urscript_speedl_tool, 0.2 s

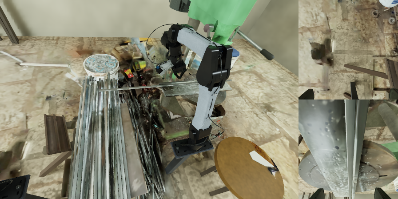R 227 464 620, 36 93 9, -23 -1 97, 59. L -586 336 310, -12 89 43, 96 -1 28, 92. Camera 569, 10 75 65, 99 -14 0

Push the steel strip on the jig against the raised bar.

halt
